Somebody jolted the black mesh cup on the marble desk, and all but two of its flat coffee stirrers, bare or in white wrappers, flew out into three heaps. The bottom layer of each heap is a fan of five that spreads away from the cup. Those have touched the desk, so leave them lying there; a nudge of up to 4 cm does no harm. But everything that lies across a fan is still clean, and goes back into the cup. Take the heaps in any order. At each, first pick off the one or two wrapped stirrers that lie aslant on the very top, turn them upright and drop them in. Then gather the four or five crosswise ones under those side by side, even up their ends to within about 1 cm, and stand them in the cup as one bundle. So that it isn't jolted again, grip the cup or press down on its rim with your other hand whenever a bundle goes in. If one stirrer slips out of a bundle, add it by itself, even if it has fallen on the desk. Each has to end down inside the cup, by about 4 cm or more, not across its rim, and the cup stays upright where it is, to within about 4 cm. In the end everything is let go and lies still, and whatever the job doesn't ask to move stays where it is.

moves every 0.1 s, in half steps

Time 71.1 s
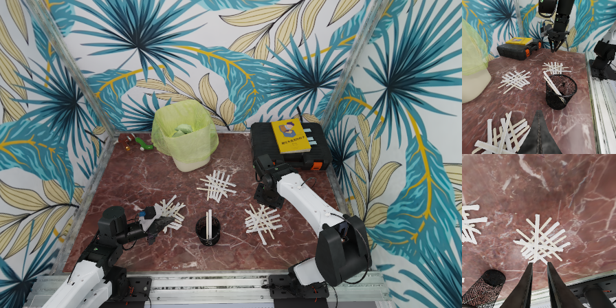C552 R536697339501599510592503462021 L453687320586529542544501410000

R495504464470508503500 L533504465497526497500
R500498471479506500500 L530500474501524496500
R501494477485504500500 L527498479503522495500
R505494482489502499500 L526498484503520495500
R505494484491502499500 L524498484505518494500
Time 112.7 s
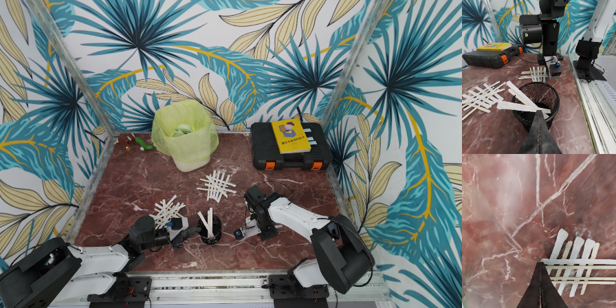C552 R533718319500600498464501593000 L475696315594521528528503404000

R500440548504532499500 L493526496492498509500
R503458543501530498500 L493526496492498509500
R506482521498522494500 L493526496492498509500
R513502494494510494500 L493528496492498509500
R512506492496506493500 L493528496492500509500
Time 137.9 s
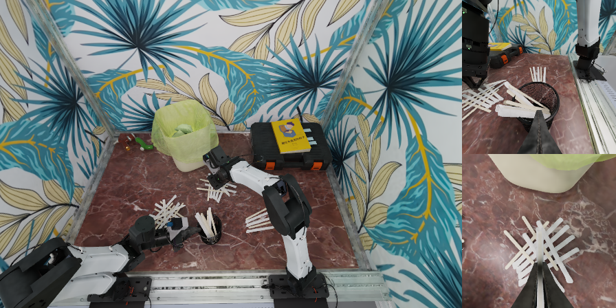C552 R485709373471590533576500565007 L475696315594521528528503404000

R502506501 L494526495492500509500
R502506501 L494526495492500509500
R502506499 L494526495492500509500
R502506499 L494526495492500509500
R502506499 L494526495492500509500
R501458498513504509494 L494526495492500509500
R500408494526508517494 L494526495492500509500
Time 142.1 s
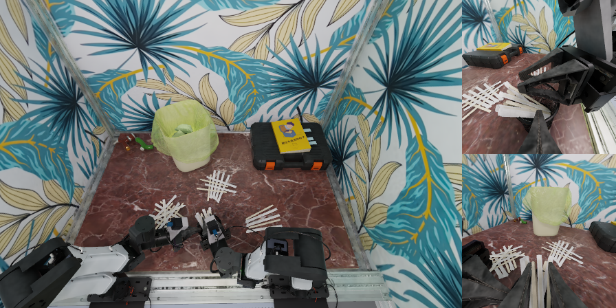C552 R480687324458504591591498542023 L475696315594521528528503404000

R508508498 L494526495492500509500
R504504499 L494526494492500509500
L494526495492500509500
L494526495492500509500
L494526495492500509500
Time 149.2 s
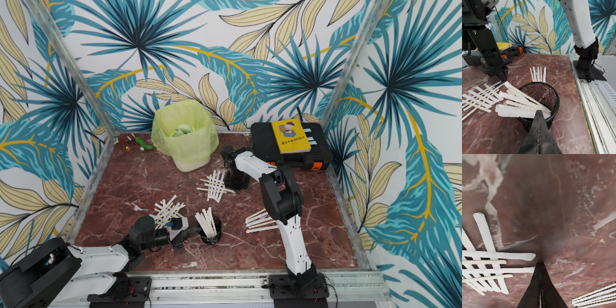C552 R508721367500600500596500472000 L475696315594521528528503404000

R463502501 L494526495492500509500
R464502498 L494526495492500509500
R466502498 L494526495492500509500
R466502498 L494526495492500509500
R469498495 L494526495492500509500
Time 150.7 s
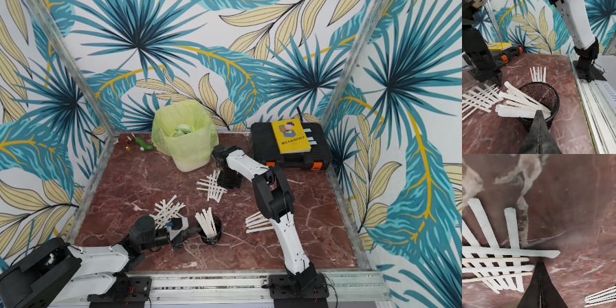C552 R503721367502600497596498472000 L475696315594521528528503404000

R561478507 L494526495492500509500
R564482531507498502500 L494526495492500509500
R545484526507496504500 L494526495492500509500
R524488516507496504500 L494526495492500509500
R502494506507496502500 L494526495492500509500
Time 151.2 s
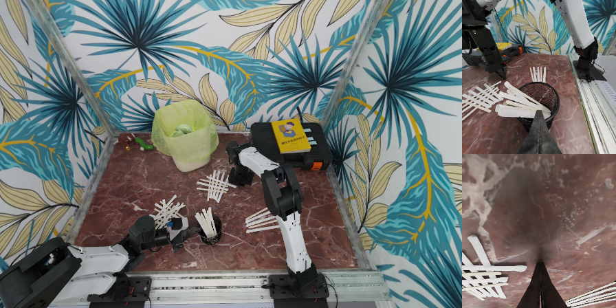C552 R513721371501600497595498470000 L475696315594521528528503404000

R492498500507496502500 L494526495492500509500
R487500500506496500500 L494526495492500507500
R482502501504496501500 L494526495492500509500
R476504503 L494526494492500509500
R467504508504498501500 L494526494492500509500
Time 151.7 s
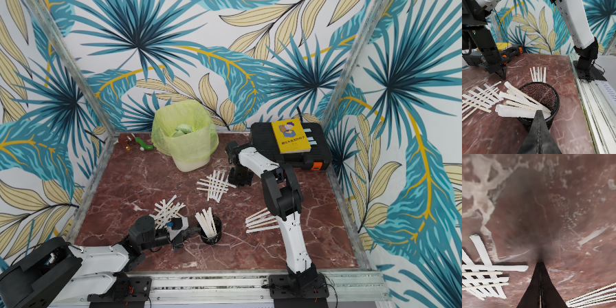C552 R512721372501600497596498471000 L475696315594521528528503404000

R463504509 L494526494492500509500
R465504509 L494528494490500509500
R468504505 L494526494492500509500
R470504503 L493528496492500509500
R471504500 L493528496490500509500
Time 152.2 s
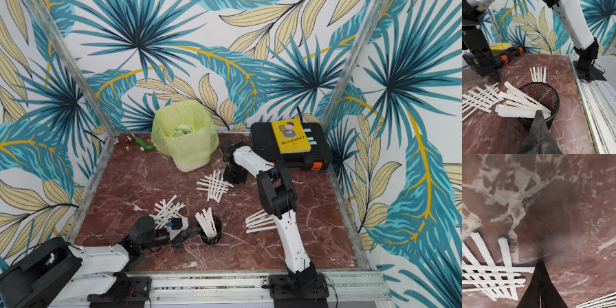C552 R506721375500600500596500473000 L475696315594521528528503404000

R472502498 L494526494492500509500
R472502496 L494526494492500509500
R474498496 L494526494492500509500
R475494495 L492528494492500509500
R483494493 L494528494492500509500
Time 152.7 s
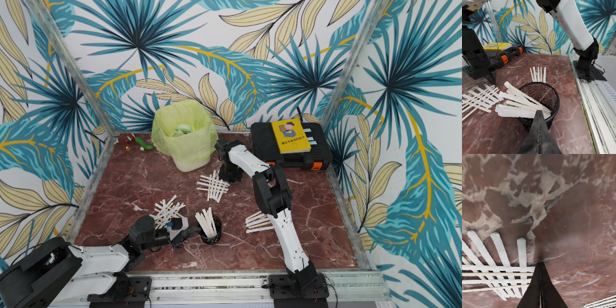C552 R502721377500600500596500473000 L475696315594521528528503404000

R489494491 L494528494492500509500
R493498490 L494526494492500509500
R495498491 L493526496492500509500
R493498492 L493526496492500509500
R493496492 L494526494492500509500
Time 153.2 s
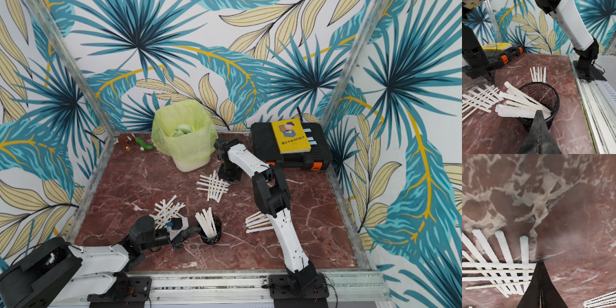C552 R501720377500600499596500472000 L475696315594521528528503404000

R499482490 L494526494492500509500
R503468489 L494526494492500509500
R494456487505494511500 L494526494492500509500
R484444488513486521500 L494526494492500509500
R472438490519480534540 L494526494492500509500
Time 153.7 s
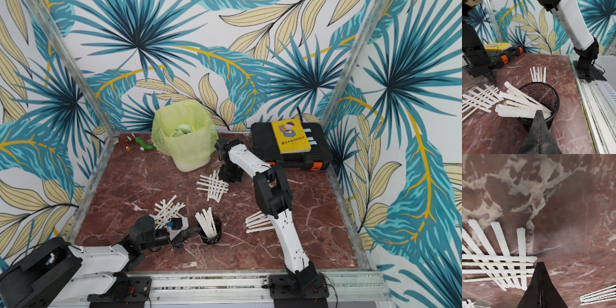C552 R502718373497600498597502475007 L475696315594521528528503404000

R458430500525474541540 L493528496490500509500
R448438507529472546540 L493528496490498509500
R446452508528474544540 L494528494492500509500
R456464507523480535540 L494528494492500509500
R459466510523482533527 L493528496492500509500
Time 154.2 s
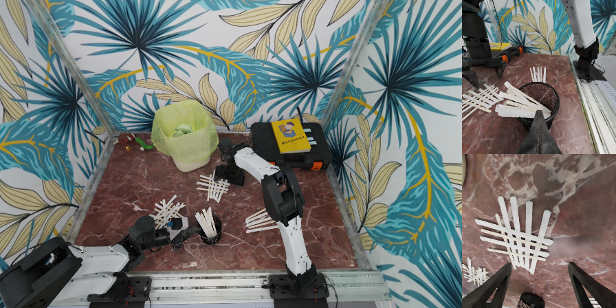C552 R496713371477597504597523489085 L475696315594521528528503404000

R462464514522484531511 L493526496492500509500
R466462510522484531500 L494526494492500509500
R470460511521486527500 L494526494492500509500
R469460509522484531500 L494526494492500509500
R467460508525480534500 L494526494492500509500
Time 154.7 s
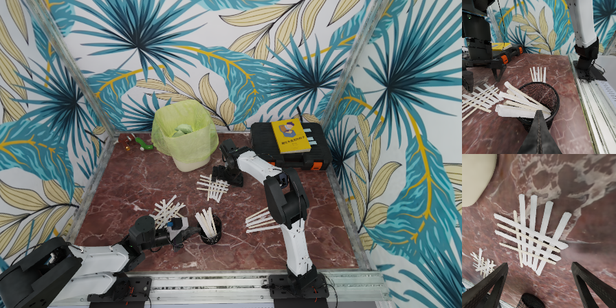C552 R492713371464593507593536499092 L475696315594521528528503404000

R471462509523482533500 L494526494492500509500
R476462511542444521500 L494526494492500509500
R479460515561408509500 L493526496492500509500
R483460512577378498500 L493528496492500509500
R486462508584364493500 L494528494492500509500
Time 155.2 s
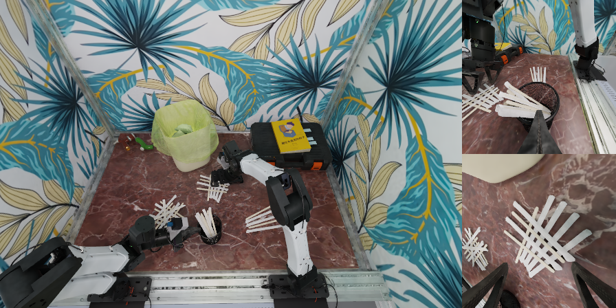C552 R490713371456589509582536545092 L475696315594521528528503404000

R487462506589356490500 L494526494492500509500
R489462505591352489500 L494526494492500509500
R489464505569390494500 L493526496492500509500
R490464503546430501500 L494526494492500509500
R490464503528464504500 L494526494492500509500
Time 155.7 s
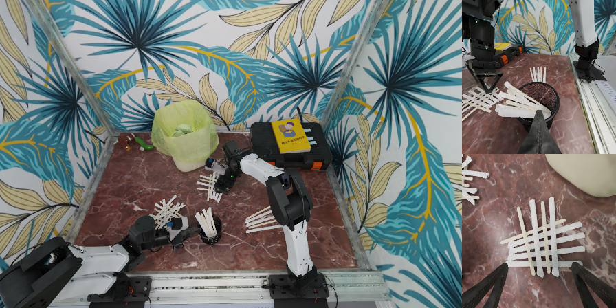C552 R490713372455589509534507594092 L475696315594521528528503404000

R490466503519480507500 L494526494492500509500
R490464503513490509500 L493526496492500509500
R490464503511494509500 L492526494492500509500
R490468503509496508500 L494526494492500509500
R494480500504498507500 L494528494490500509500
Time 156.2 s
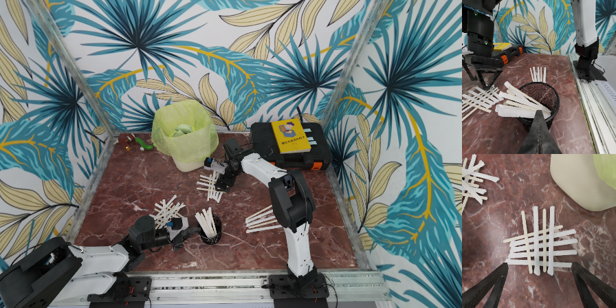C552 R489708373452587513527501596092 L475696315594521528528503404000

R496498499 L494528494490500509500
R499508496 L494528494490500509500
R501508498 L494528494490500509500
R502506499 L494530494490500509500
R502506499 L493530496490500509500
R502506499 L494528494490500509500
R502506499 L494526494492500509500
R502506499 L494526494492500509500
R502504499 L493528496492500509500
R502504499 L493526496492500509500
R500504500 L494526494492500509500
R500504500 L494526494492500509500
R500504500 L494526494492500509500
L494526494492500509500
R500504500 L494526494492500509500
R476514505 L494528494492500509500
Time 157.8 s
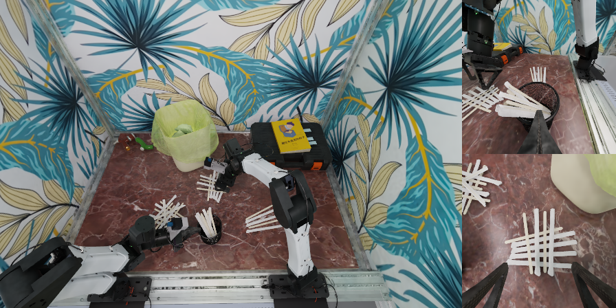C552 R489708372451586512527502596092 L475696315594521528528503404000

R453524512 L493528496492500509500
R435532520 L493526496492498509500
R421530522504500501500 L494526494492500509500
R417524523507500502500 L494526494492500509500
R418522527507502502500 L493526496492500509500
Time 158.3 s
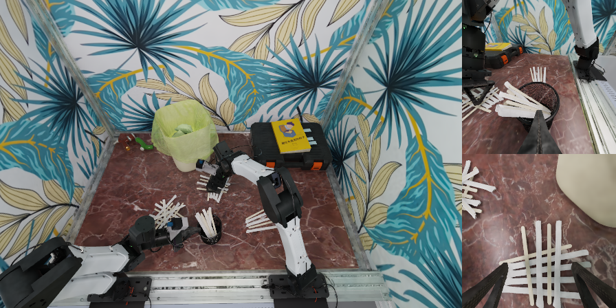C552 R478715374451586510527504596092 L475696315594521528528503404000

R435522528507504502500 L493526496492500509500
R454526522506504500500 L494526494492500509500
R473524514506502500500 L494526494492500509500
R479518515506502500500 L494526494492500509500
R481514514508500500500 L494528494492500509500
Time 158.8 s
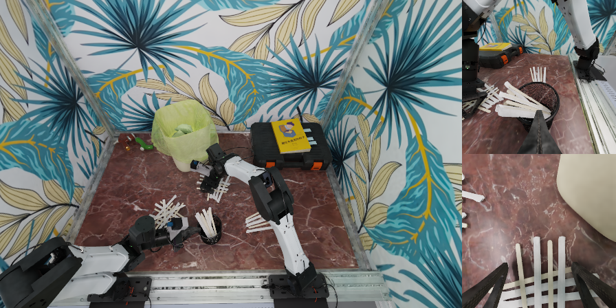C552 R472720377450586511528504596092 L475696315594521528528503404000

R485518511506500498500 L494528494490500509500
R487516506 L494526494492500509500
R490514503 L493526496492500509500
R490512503503500497483 L493528496492500509500
R492512502503500497483 L494526495492500509500
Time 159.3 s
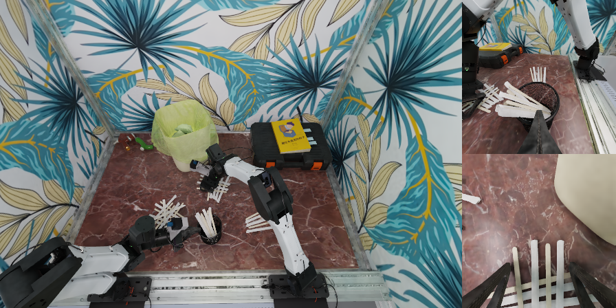C552 R471720378449585513529503596080 L475696315594521528528503404000

R492512500503500497474 L494526494492500509500
R492512500501500498483 L494526494492500509500
R493510498501498496475 L494526494492500509500
R494510495499498496483 L494526494492500509500
R498508492497498497483 L494526494492500509500
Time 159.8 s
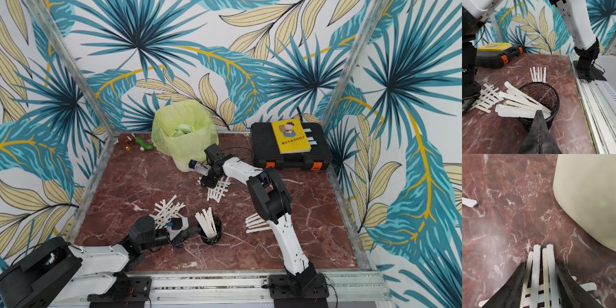C552 R470721378449585514528501596041 L475696315594521528528503404000

R502508493497500497491 L493526496492500509500
R507508496497500497489 L493528496492500509500
R508508498497500497494 L494526494492500509500
R508508498499500496492 L494526494492500509500
R508506498499500496495 L494526494492500509500
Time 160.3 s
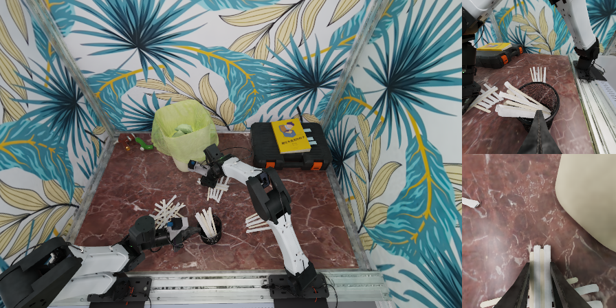C552 R469721378449585514528501596028 L475696315594521528528503404000

R508506498498500499491 L493528496490500509500
R508506498498500499491 L494526494492500509500
R506504498499500498492 L494526494492500509500
R506504498 L494526494492500509500
R506488498 L493528496490500509500
R508472500 L492528494490500509500
R529444491 L494528494492500509500
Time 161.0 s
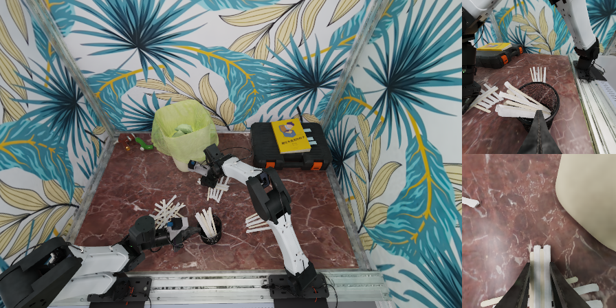C552 R470721378450586514528501596027 L475696315594521528528503404000

R548418485 L494528494492500509500
R542420485 L494528494490500509500
R526422496506500505490 L494526494492500509500
R503428510511500509490 L494526494492500509500
R491436511512498511490 L494528494490500509500
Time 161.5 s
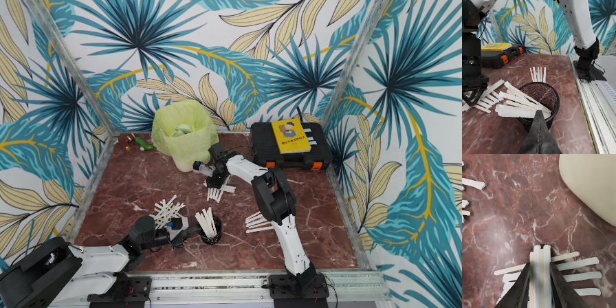C552 R477719374456589508529506596027 L475696315594521528528503404000

R489436512514498512490 L493526496492498509500
R486434515515498514490 L493528496492500509500
R486436515514498512490 L493528496490500509500
R486448515512498513490 L494526494492500509500
R486470510507498508490 L494526494492500509500
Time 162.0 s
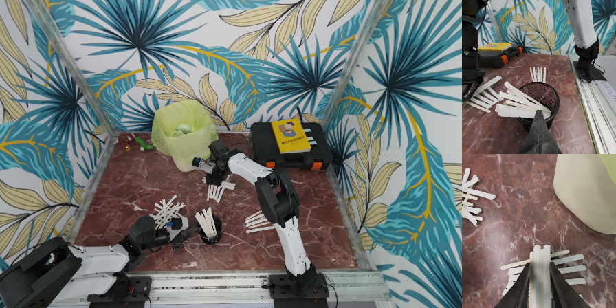C552 R476712375452587512528502596027 L475696315594521528528503404000

R489488505504498505490 L494526494492500509500
R494500502 L493526496492500509500
R497500503 L494526494492500509500
R497500503 L494528494490500509500
L494528494492500509500
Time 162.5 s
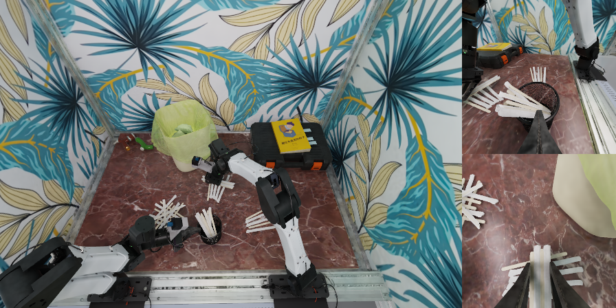C552 R476711375451586513528501596027 L475696315594521528528503404000

L493528496490500509500
L494526494492500509500
L494526494492500509500
R502506499 L494528494492500509500
R502506499 L493528496492500509500
R502506499 L492526494492500509500
R502462506507510510490 L494526494492500509500
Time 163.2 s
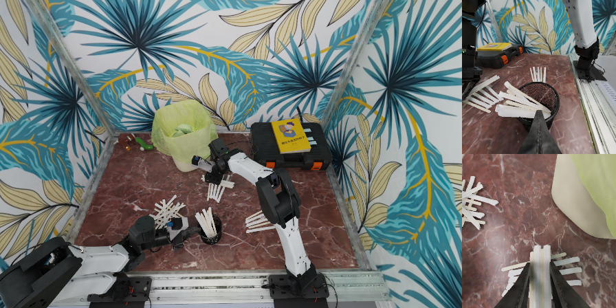C552 R475710376450586514528501596027 L475696315594521528528503404000

R503418511516520518490 L494526494492500509500
R500380508523530528490 L494528494490500509500
R497350509529536533490 L494526494492500509500
R492350507532540536490 L494526494492500509500
R490368501530542537490 L494528494492500509500
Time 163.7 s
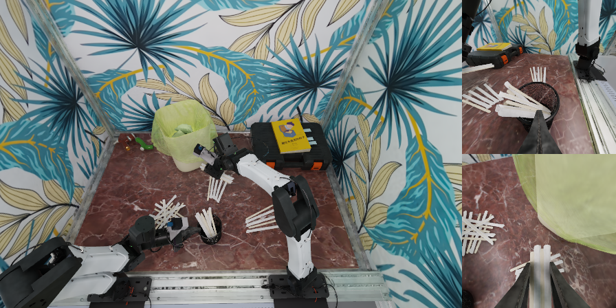C552 R476688377440573534543493590027 L475696315594521528528503404000

R483392486528540536490 L493528496490500509500
R482400481527542534490 L493526496492500509500
R484404476529544535490 L494526494492500509500
R487402472531546539490 L494526494492500509500
R493408469533546540490 L494526494492500509500
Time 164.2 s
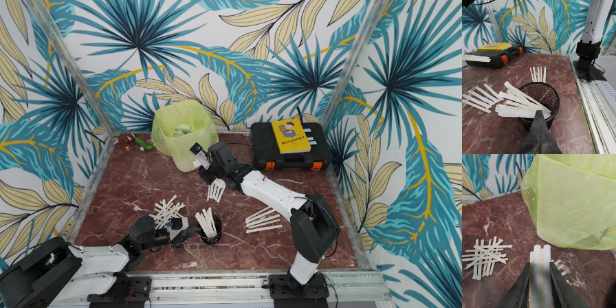C552 R471673368437555555560489579027 L475696315594521528528503404000

R496410468534548542490 L493526496492500509500
R504422463534548542490 L494528494492500509500
R509428460534550544490 L494526494492500509500
R518440455535550546490 L494526494492500509500
R523444453535552548490 L493526496492500509500
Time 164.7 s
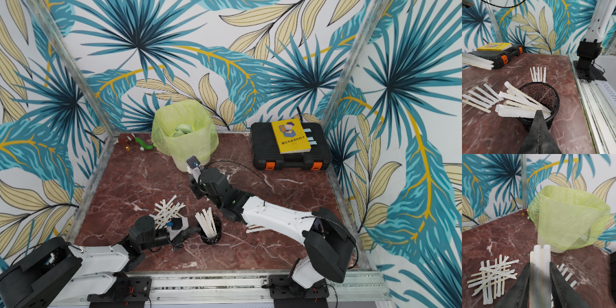C552 R467665355442532575576488564027 L475696315594521528528503404000

R535456452536552550490 L492528494490500509500
R545460449535554552490 L494526494492500509500
R548482452528544544490 L494526494492500509500
R547498454519534536490 L494528494490500509500
R542520458511526528490 L494528494490500509500
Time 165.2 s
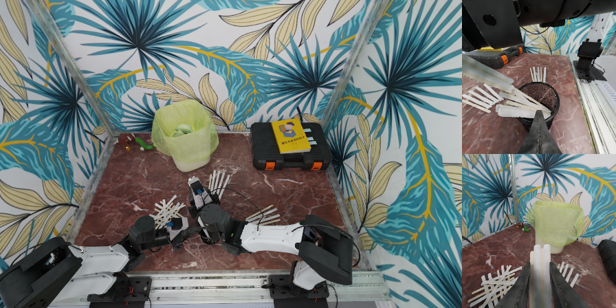C552 R470666342452509587587494549027 L475696315594521528528503404000

R534520473506520519490 L494528494490500509500
R531538472504516513490 L494530494490500509500
R535548471502514512490 L493528496490500509500
R532548474501512510490 L493528496490500509500
R531550472500510508490 L494526494492500509500
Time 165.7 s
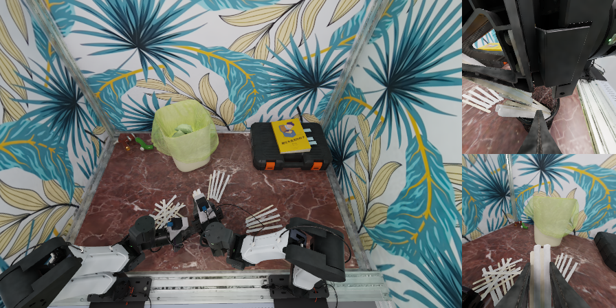C552 R473675335455506589589495545027 L475696315594521528528503404000

R530540474501510510490 L494528494492500509500
R531544472501508510490 L494528494492500509500
R526532482500508508490 L494526494492500509500
R525524486501510510490 L494526494492500509500
R526518488501510510490 L494526494492500509500
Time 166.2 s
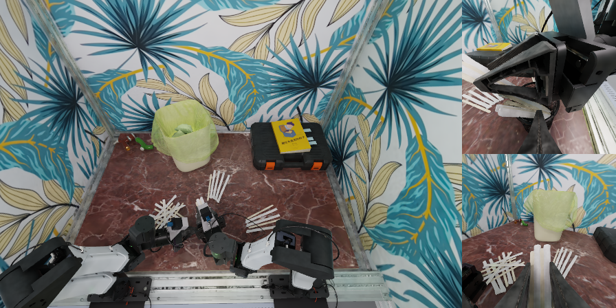C552 R475682331456505590590496544027 L475696315594521528528503404000

R524524484500508508490 L493526496492500509500
R525526486499508504490 L493526496492500509500
R524520489499508504490 L494526494492500509500
R524518489499508504490 L494526494492500509500
R524522489499506504490 L494526494492500509500
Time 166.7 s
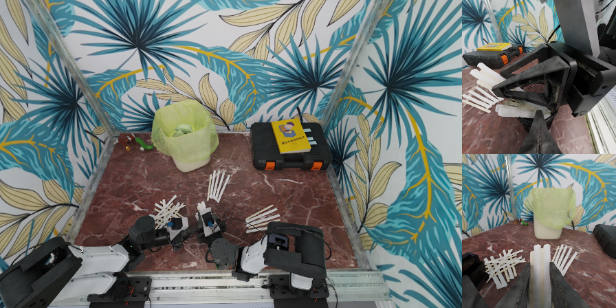C552 R476685329456504590590497544027 L475696315594521528528503404000

R522524489499506504490 L493528496492500509500
R522522491499506502490 L494528494492500509500
R519514494499506504516 L494526494492500509500
R520508496499506504516 L494526494492500509500
R518508499499506502512 L493526496492500509500
